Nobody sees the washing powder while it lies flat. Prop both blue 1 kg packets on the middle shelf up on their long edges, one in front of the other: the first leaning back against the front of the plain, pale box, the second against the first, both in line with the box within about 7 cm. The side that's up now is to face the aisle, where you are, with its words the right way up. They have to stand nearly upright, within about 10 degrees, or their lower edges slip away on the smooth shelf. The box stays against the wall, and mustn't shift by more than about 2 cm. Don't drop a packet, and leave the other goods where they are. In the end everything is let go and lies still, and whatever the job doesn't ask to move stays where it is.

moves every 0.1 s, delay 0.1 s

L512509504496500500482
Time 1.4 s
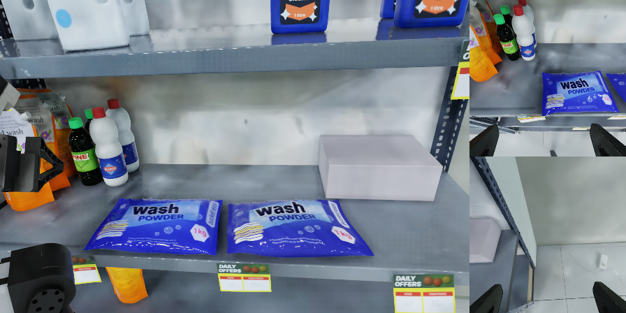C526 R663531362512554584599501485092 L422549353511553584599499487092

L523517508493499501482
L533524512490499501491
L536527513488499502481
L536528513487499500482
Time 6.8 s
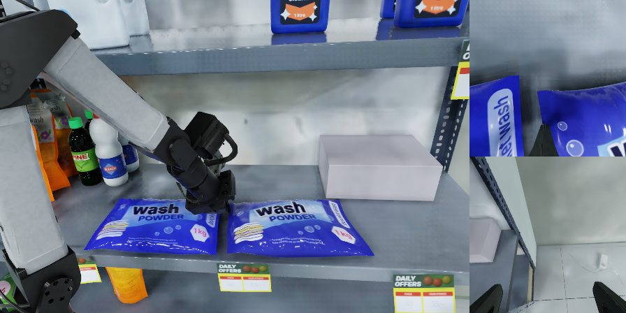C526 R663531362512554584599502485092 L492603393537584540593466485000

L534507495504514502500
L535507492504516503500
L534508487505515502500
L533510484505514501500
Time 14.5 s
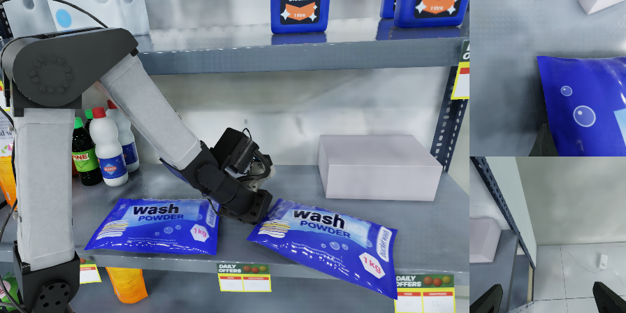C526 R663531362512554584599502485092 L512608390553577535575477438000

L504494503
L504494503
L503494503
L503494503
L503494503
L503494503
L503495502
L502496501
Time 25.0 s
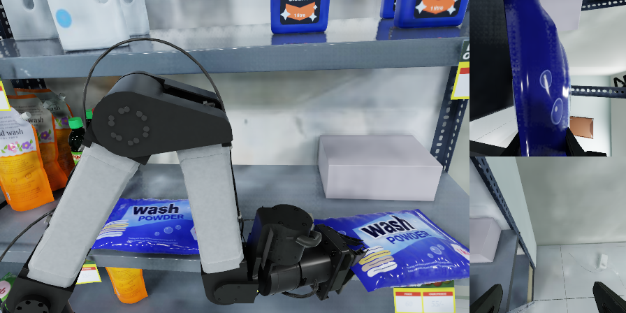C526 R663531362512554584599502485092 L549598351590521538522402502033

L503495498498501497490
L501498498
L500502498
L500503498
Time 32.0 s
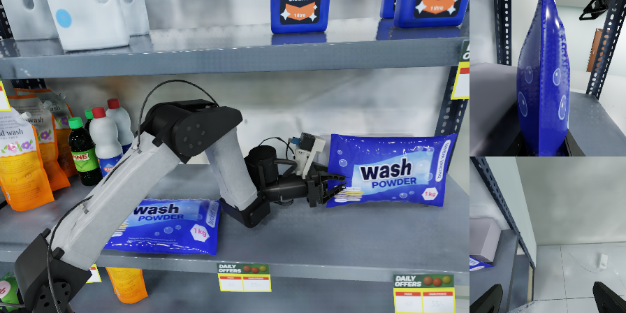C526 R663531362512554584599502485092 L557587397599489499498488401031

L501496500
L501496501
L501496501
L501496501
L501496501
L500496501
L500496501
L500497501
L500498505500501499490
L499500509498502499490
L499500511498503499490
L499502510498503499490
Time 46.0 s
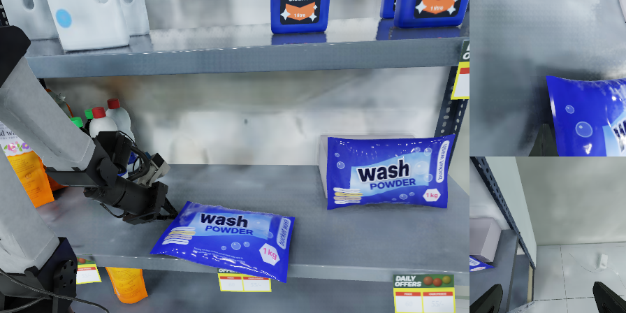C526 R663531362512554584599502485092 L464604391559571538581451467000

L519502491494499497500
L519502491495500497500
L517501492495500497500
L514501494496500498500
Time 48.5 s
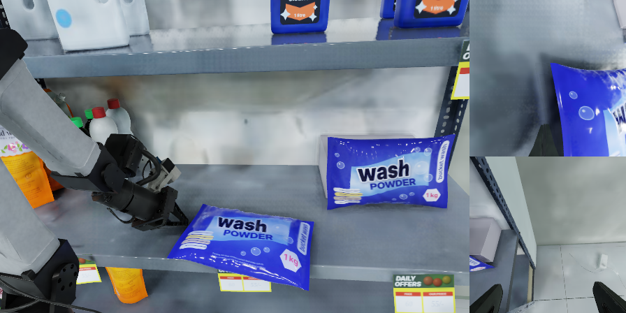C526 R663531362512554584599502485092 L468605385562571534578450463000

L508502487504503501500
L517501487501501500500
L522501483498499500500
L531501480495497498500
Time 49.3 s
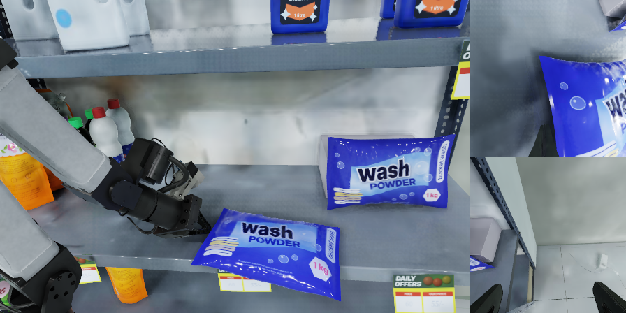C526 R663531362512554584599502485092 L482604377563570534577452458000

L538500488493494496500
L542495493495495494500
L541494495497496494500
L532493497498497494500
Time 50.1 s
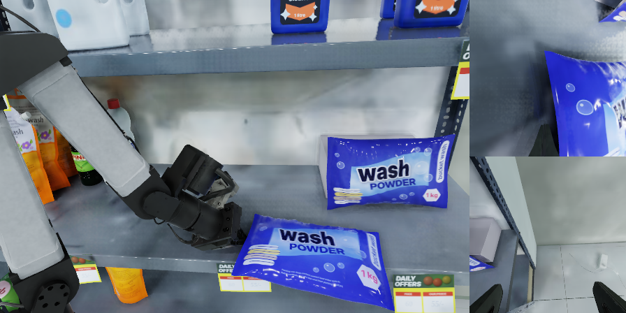C526 R663531362512554584599502485092 L501607371562572530578447466000

L521492500500499495500
L518492500500499496500
L511493500501499496500
L506494501501500496500
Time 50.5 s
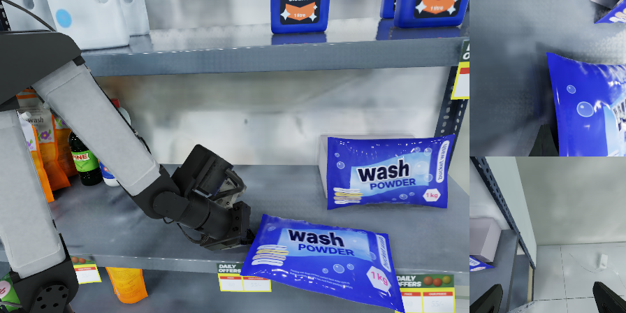C526 R663531362512554584599502485092 L504607372563572530577446466000

L502495502501500496500
L500496502500500496500
L501497499500501497500
L501498497
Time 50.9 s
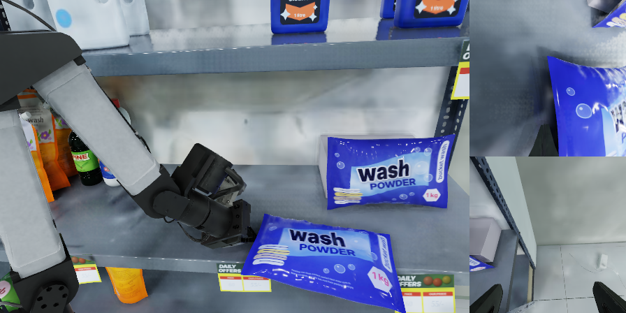C526 R663531362512554584599502485092 L504606373564570531577445467000

L501499496
L501499497
L501499497
L501499497
L501499497
L501499497
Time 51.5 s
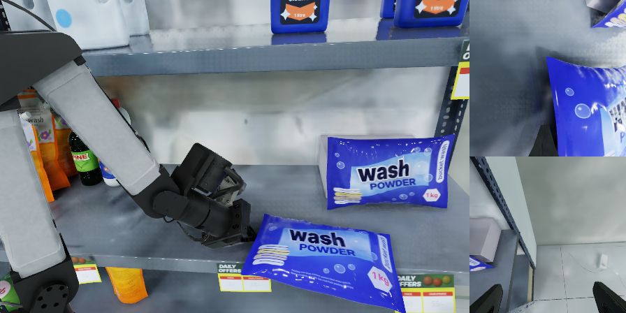C526 R663531362512554584599502485092 L504606373564570531576445466000

L501499497
L501499497
L500499497
L500499498
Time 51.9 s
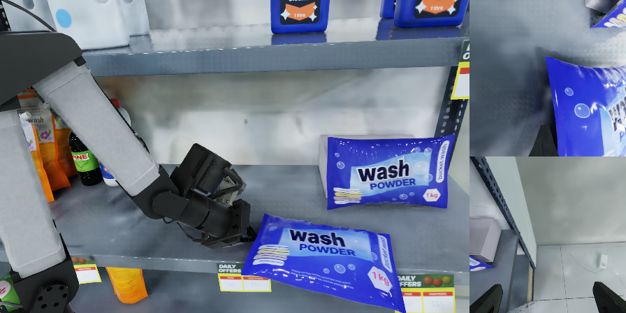C526 R663531362512554584599502485092 L504606372565570531576445466000

hold
hold
hold
L492499498500498499500
L484499496
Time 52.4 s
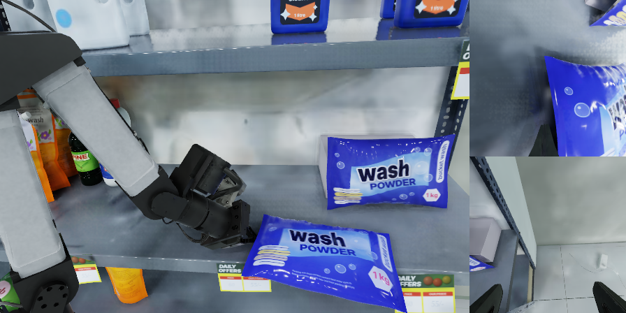C526 R663531362512554584599502485092 L504606371566569530575444466000

L481501483499497499500
L481505473499496501500
L482507468499495502500
L490506476499494502500
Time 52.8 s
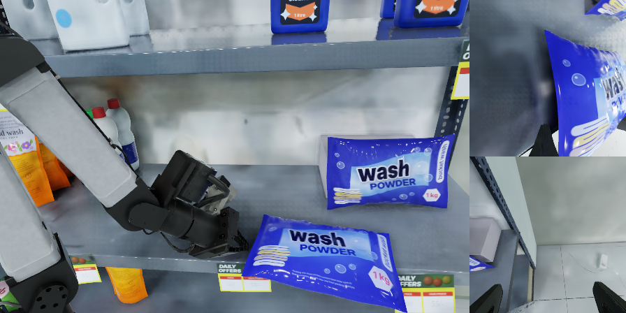C526 R663531362512554584599502485092 L499605361569568526572441464000

L496505488500492502500
L504504497500491502500
L510502499500491502500
L516501503497489500500
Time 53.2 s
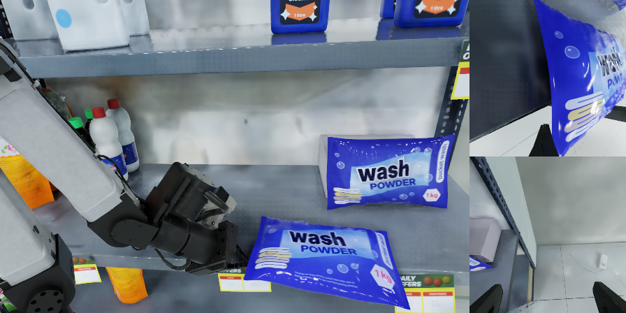C526 R663531362512554584599502485092 L500606356568568527573440467000

L523499507495488498500
L528496509495487496500
L530494508495487495500
L526492509497489494500
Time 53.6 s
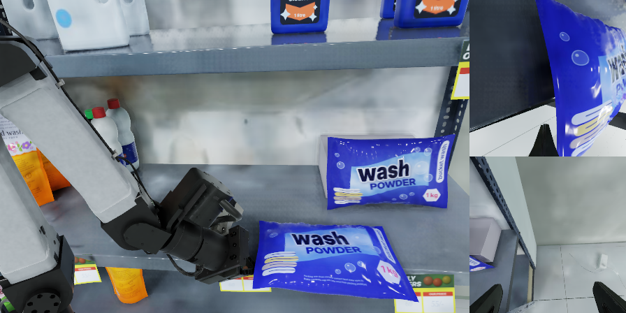C526 R663531362512554584599502485092 L504608354566571526576439476000

L524491510498490494500
L522492510499490495500
L522491509500491496500
L521491510500491496500
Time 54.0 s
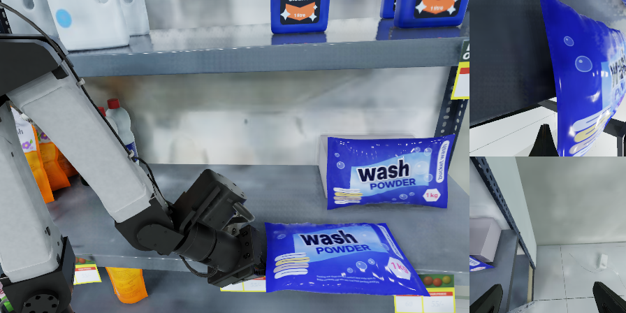C526 R663531362512554584599502485092 L509608353566570526575435484000

L518491511501492496500
L512492512502493497500
L506493512503494498500
L502494513504495498500
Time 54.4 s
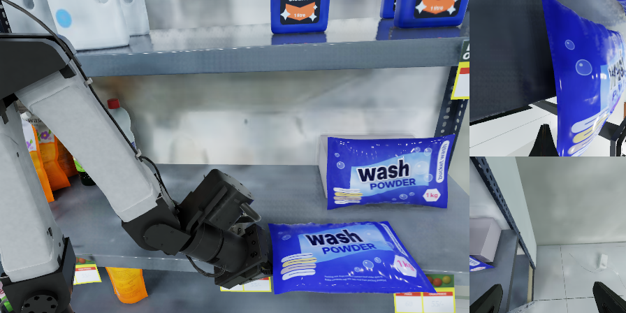C526 R663531362512554584599502485092 L511608353567570526574434488000

L502494513504495498500
L502494511504496498500
L502495511504496499500
L502495511504496499500
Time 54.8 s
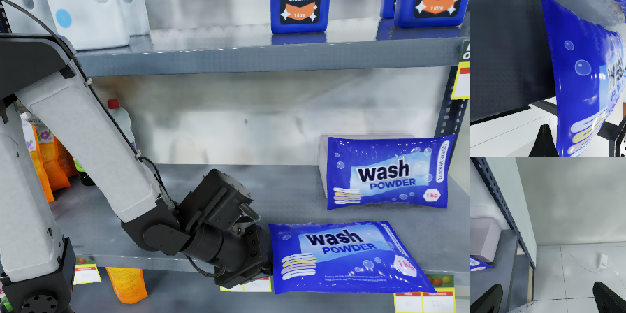C526 R663531362512554584599502485092 L511608353567569526574433488000

L502495511504496499500
L502495511504496499500
L502495511503496499500
L502496509503497499500
L503497506
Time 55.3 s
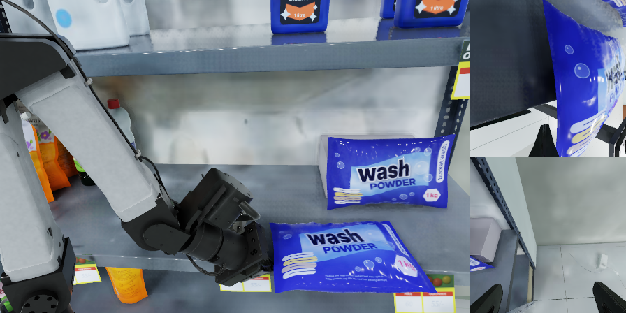C526 R663531362512554584599502485092 L511607354567569529573433489000

L503498503
L503498502
L503499501
L503499501
L502499501
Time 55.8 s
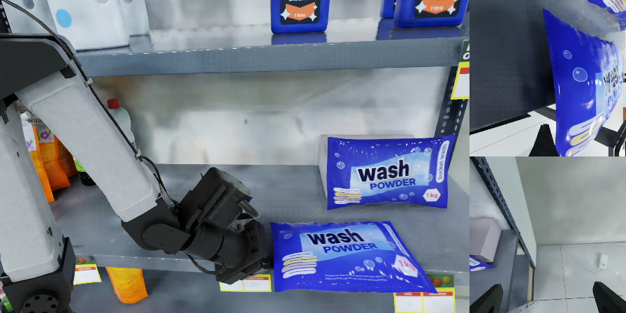C526 R663531362512554584599502485092 L511607355567568531573433489000

L502499500
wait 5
L496500508
L492499517501500501500
L499500520
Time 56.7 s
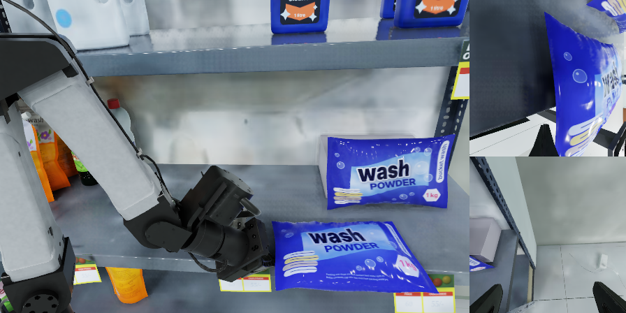C526 R663531362512554584599502485092 L511606358567567532573433489000

L507503514500503501500
L515505500498504501500
L518506488496503501500
L519508480494502500500
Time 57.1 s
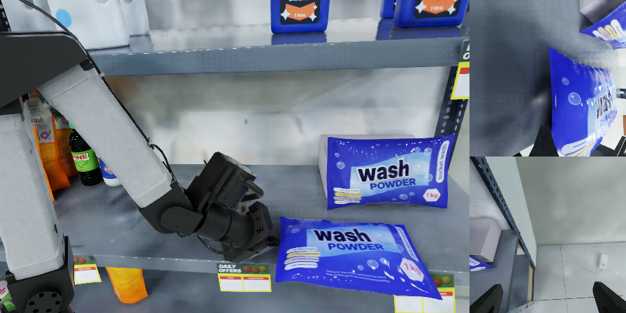C526 R663531362512554584599502485092 L516603366567564537572431489000

L519512475492500500500
L516517475490497500500
L513520475490495501500
L511523474489495502500
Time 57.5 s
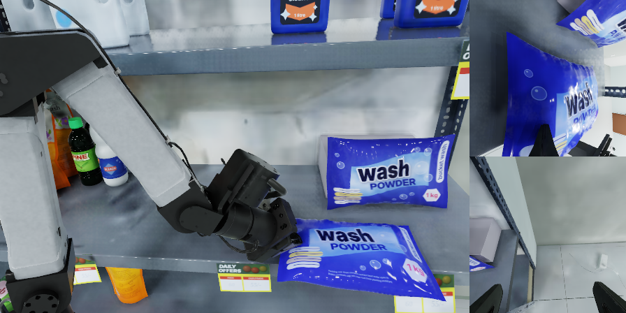C526 R663531362512554584599502485092 L525600362571560536567427490000

L510526472489495502500
L508527472489495502500
L507527473490493502500
L488527478491495504500
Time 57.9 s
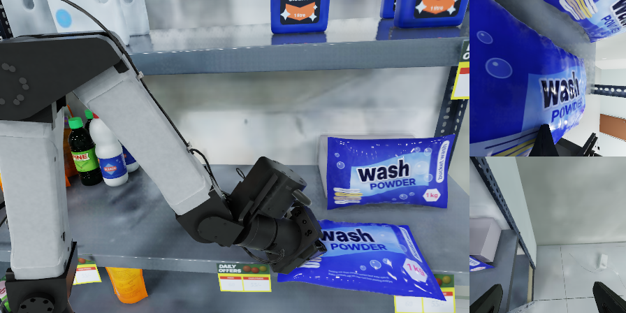C526 R663531362512554584599502485092 L536599354574558534562422499000

L471527484493496506500
L462527490495497507500
L462523488495499503520
L466520486494501499520
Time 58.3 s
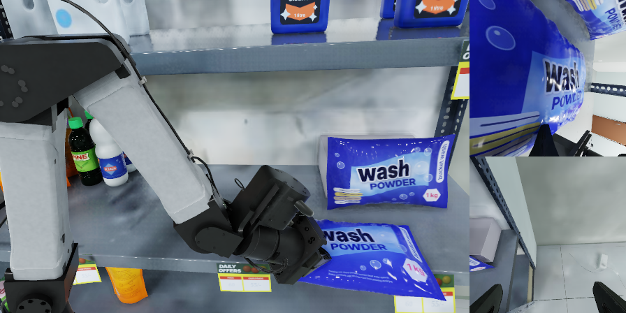C526 R663531362512554584599502485092 L534600352575556534559419503003

L468520484493502499513
L470524483493503503500
L473522483492503501536
L474520484492504498536
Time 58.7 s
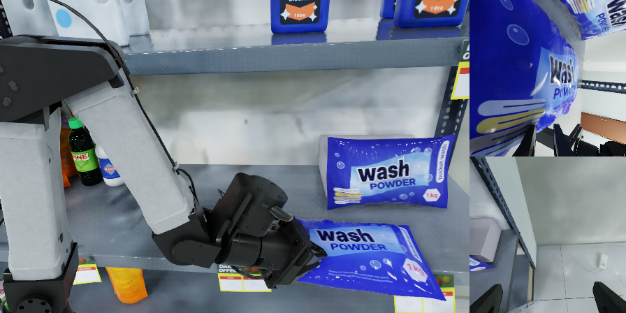C526 R663531362512554584599502485092 L531598350581548533550413504028

L471525483491505498517
L471532484491504504500
L475531487491504504531
L476529488491504502531
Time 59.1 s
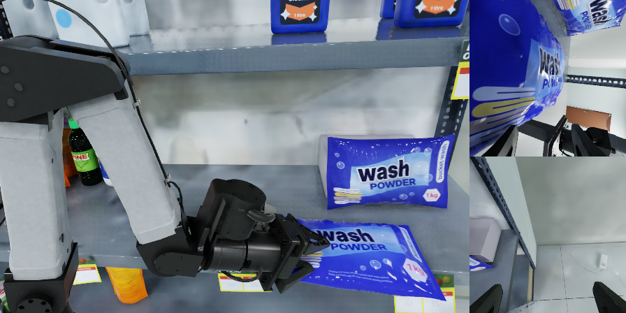C526 R663531362512554584599502485092 L530595348588537529537407505062

L475536489491503507515
L474542490492502512500
L474542490493502514500
L474541490493502514500
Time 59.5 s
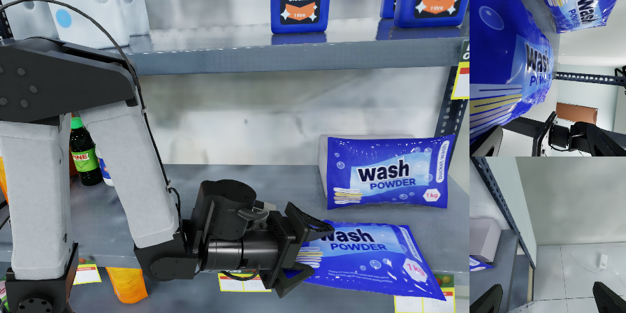C526 R663531362512554584599502485092 L530592348592530527529405506084

L474541490494502514500
L474541491494502514500
L476538492495501513500
L480533494496500511500
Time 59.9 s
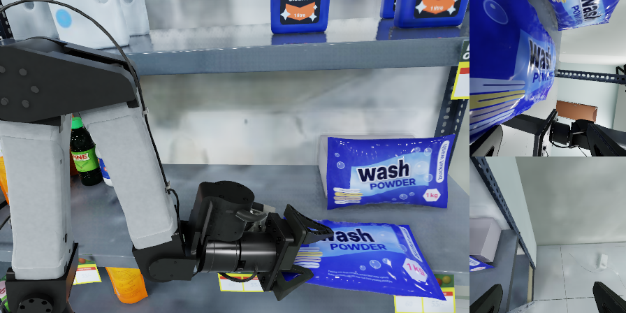C526 R663531362512554584599502485092 L530593347592531525530405507084

L480532495496500511500
L481530496496500511500
L481530496497500511500
L482529496497499511500
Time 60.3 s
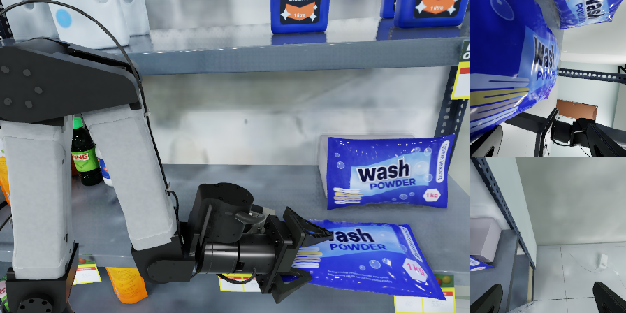C526 R663531362512554584599502485092 L529594346592531524530405508084

L482529497497499511500
L482528497497499511500
L482528497497499511500
L482528497497499510500
L482527497498499510500
L482527497498499510500
L482527497498499510500
L482527497498499510500
L482527497498499510500
L483527497498499510500
L483527497498499510500
L483527497498499510500
L483527497498499510500
L500500500500500500500
hold
L497505499
L497505499
L494504488
L492503476
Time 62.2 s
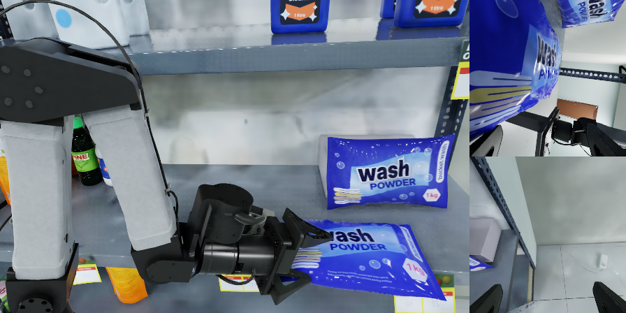C526 R663531362512554584599502485092 L529595346592532523531405508084

L489514479500500502500
L487524486
L490525503501499501500
L491526510501500502500
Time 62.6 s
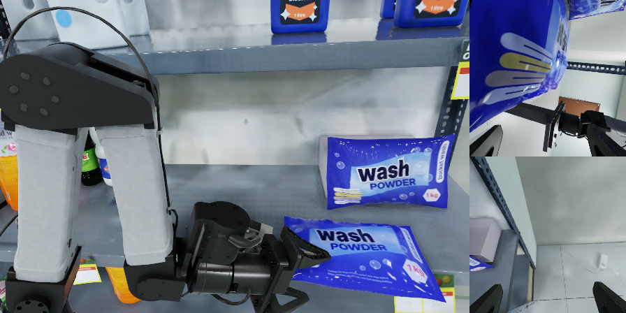C526 R663531362512554584599502485092 L527600340592534521533406508085

L494514516501502500500
L497505518501504500500
L500497514502505498500
L504493508503506497500
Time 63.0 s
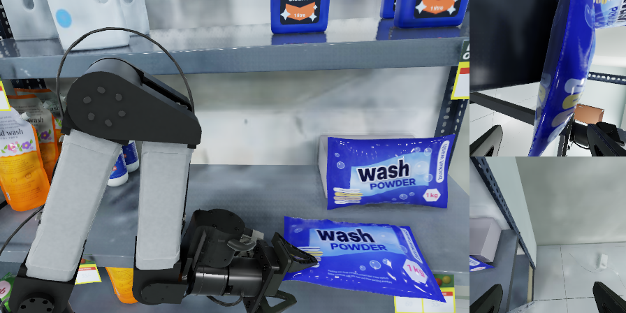C526 R663531362512554584599502485092 L523608347590537523536407510085

L506493505503506497484
L507491506503505496484
L506492506503504497492
L506493506503504497500
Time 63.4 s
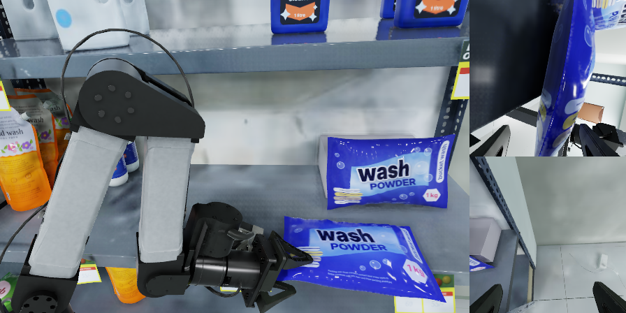C526 R663531362512554584599502485092 L523608350590537521536407510070

L506492506503504497500
L506493507503504498500
L505493504503504498500
L505492501503503498500
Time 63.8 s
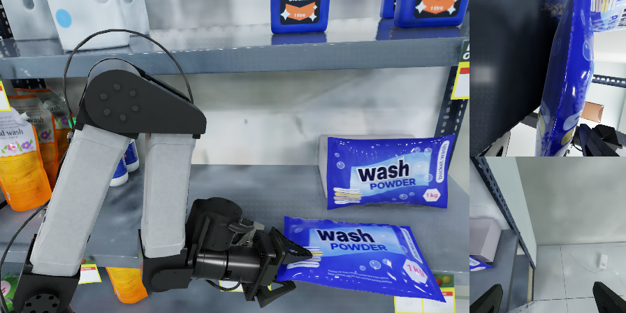C526 R663531362512554584599502485092 L524608353591537520536407509070

L505491499503503497500
L505491499503502497500
L505491499503502497500
L505491500503502497500
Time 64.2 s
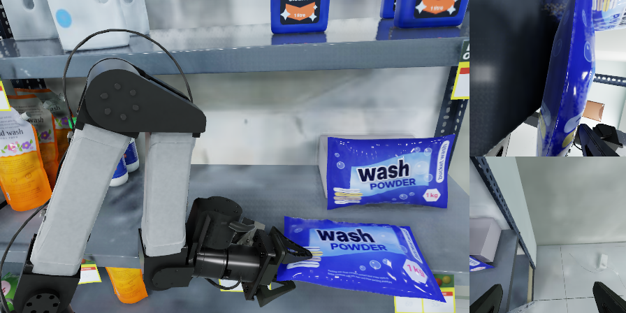C526 R663531362512554584599502485092 L524608353591537518536407509070

L505492500502501497500
L504492500502501498500
L502494500
L502495500
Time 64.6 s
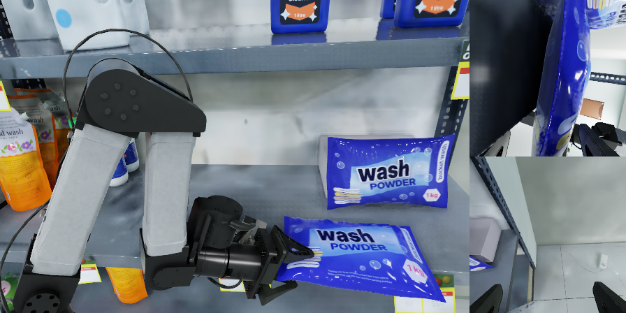C526 R663531362512554584599502485092 L525608353592536518535407507070

L501495500
L501495500
L501497500
hold
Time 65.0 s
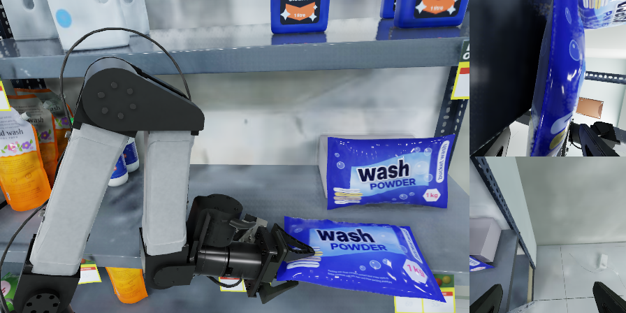C526 R663531362512554584599502485092 L525606353592535518534406506070

hold
hold
L501500501500500498474
L503499502500500496474
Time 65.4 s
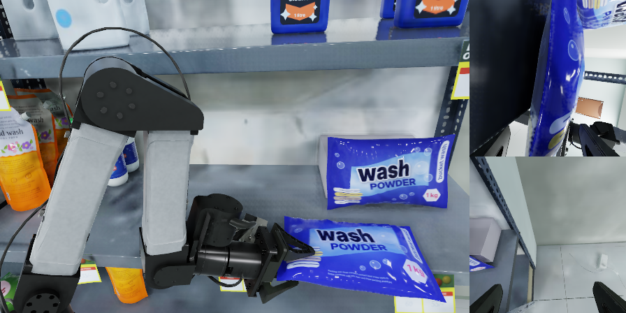C526 R663531362512554584599502485092 L525606353592535518534406506063

L502500502501500495460
L500504502500500496460
L500501502500499495467
L500499502500499496471
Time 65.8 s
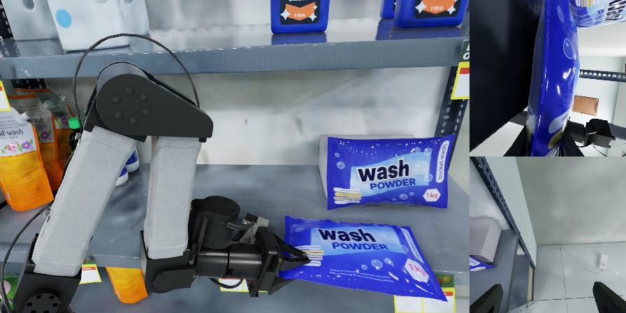C526 R663531362512554584599502485092 L526605353594530518530405504028

L504499499499496496473
L509499496499494496474
L516499492499488496474
L521499490499483496490
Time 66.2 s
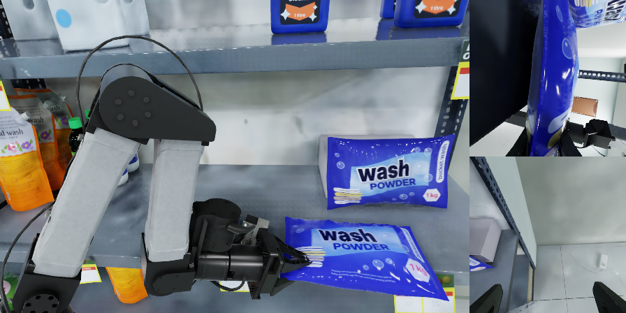C526 R663531362512554584599502485092 L527605352593529520529404504026

L526499489499479497490
L526499491498476497490
L525500494498474497490
L522501497498474497490
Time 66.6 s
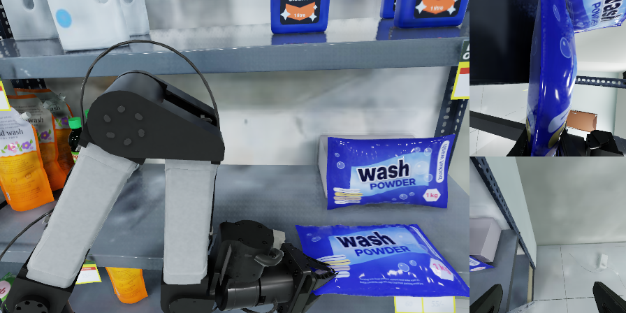C526 R663531362512554584599502485092 L537605344589528537527404507025

L517501501498476497490
L513502504498478497490
L504502508498483497531
L499502510498487497531
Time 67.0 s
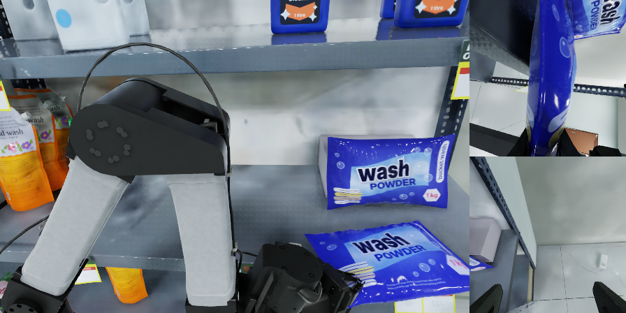C526 R663531362512554584599502485092 L544605340583528548526404511028

L496503511499490497523
L495506508499493499500
L495508506499495500500
L495508506500495500500
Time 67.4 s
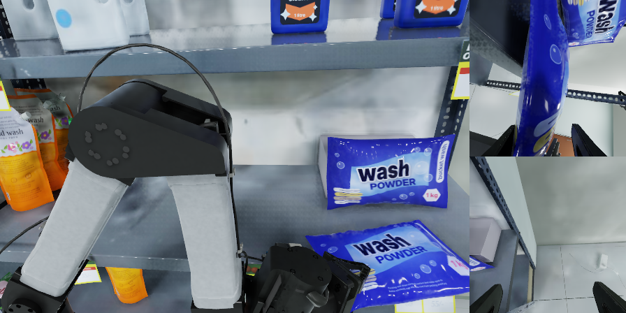C526 R663531362512554584599502485092 L544603341581526553522403513055

L493509509500503501519
L492509512500511502519
L490511513500518505513
L491514507501522507500
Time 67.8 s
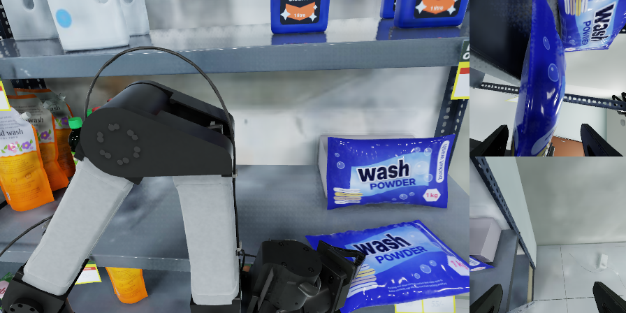C526 R663531362512554584599502485092 L543603346582524553519403514074

L494511499501523506500
L497509492501520505500
L497508491501519504500
L496506493501518504500
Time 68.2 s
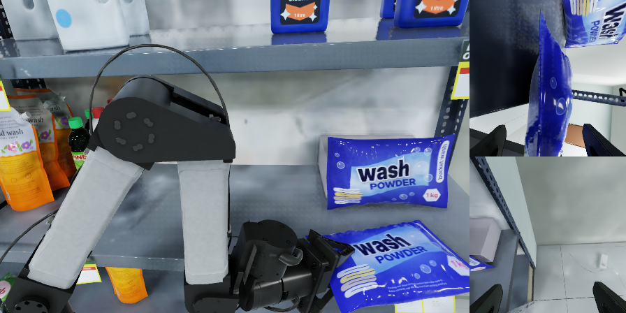C526 R663531362512554584599502485092 L541605350588526539524404511077

L494507496500518504500
L493507497500518504500
L494505494500516503500
L496503490501513502500
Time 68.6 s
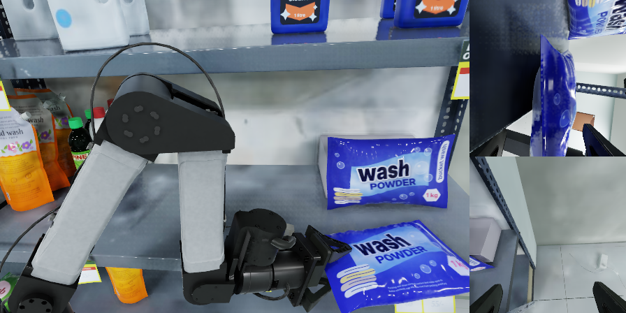C526 R663531362512554584599502485092 L540606352591528530527404509077

L497503488501510502500
L496502490501507501500
L496502493501505501500
L495503494500505502500
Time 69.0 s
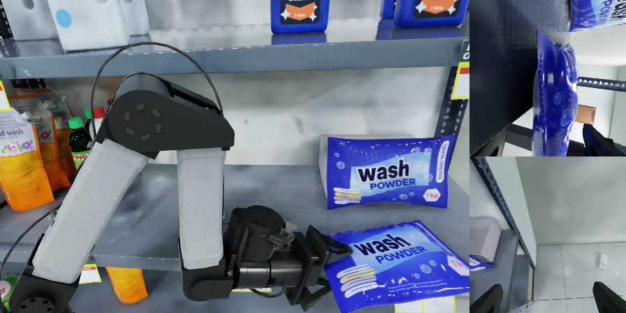C526 R663531362512554584599502485092 L540606351593529525528404507077

L496502496500504502500
L498501498
hold
hold
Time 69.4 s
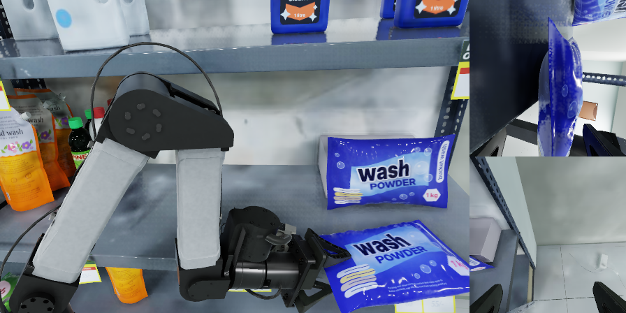C526 R663531362512554584599502485092 L539607350593530521529405506077

hold
L500497501
L500497501
L500496501
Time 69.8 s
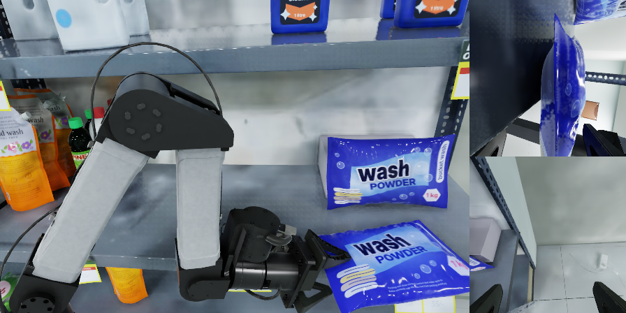C526 R663531362512554584599502485092 L539608350593531521530405506077

L501496501
L501498501
hold
hold
